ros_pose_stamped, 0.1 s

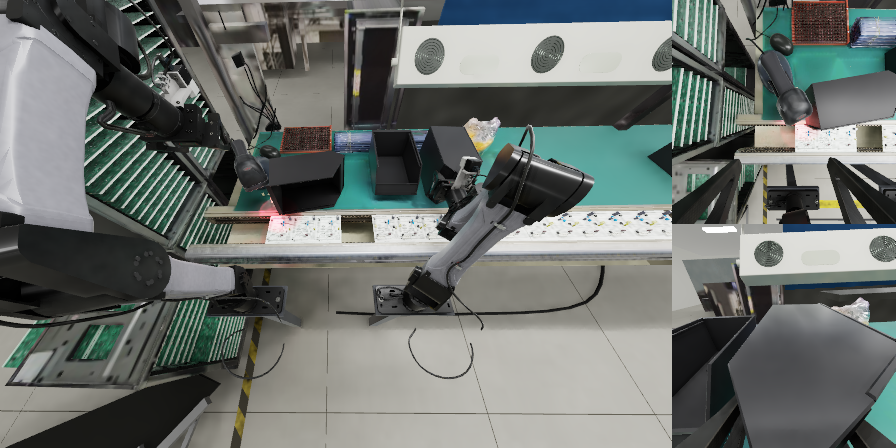R 375 -390 104, 100 -4 -4, -4 -100 -3, 67. L 274 270 300, 47 -1 -88, 0 -100 1, 92. Camera -99 -27 565, 52 1 -85, 0 -100 -2
right_pose: {position: {x: 0.3754, y: -0.3896, z: 0.1038}, orientation: {x: 0.722, y: -0.025, z: 0.691, w: 0.004}}
right_gripper: {position: 0.0671}
left_pose: {position: {x: 0.2736, y: 0.2703, z: 0.3000}, orientation: {x: 0.970, y: 0.004, z: 0.241, w: 0.007}}
left_gripper: {position: 0.0920}

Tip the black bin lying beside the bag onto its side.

right_pose: {position: {x: 0.3762, y: -0.3894, z: 0.1060}, orientation: {x: 0.721, y: -0.021, z: 0.693, w: 0.007}}
right_gripper: {position: 0.0655}
left_pose: {position: {x: 0.2735, y: 0.2703, z: 0.3001}, orientation: {x: 0.970, y: 0.004, z: 0.242, w: 0.007}}
